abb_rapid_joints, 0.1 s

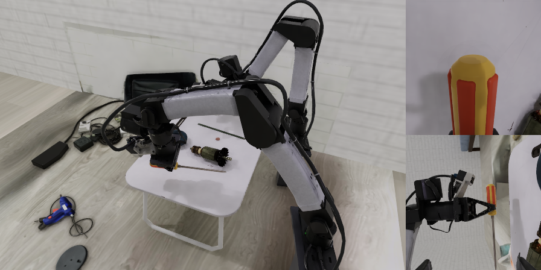R joints -18 95 30 41 -74 70, 346 -170 143, 53 84 -10, -8 -7 -99, 67. L joints -14 127 110 -71 17 -11, 414 76 77, -3 -29 -96, -5 -96 29, 24. Camera 235 687 679, 11 -78 -61, -99 -14 0
T_ROB_R: MoveAbsJ [-17.7,94.6,30.1,41.3,-73.9,70.0], vmax, fine, tool0;
T_ROB_R: g_MoveTo 66.6;
T_ROB_L: MoveAbsJ [-14.2,127.3,109.7,-70.6,17.2,-11.3], vmax, fine, tool0;
T_ROB_L: g_MoveTo 23.8;

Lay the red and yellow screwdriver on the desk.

T_ROB_R: MoveAbsJ [-19.5,92.6,28.9,43.4,-73.4,72.0], vmax, fine, tool0;
T_ROB_R: g_MoveTo 67.3;
T_ROB_L: MoveAbsJ [-15.8,131.3,114.7,-72.8,8.4,-12.8], vmax, fine, tool0;
T_ROB_L: g_MoveTo 0.0;
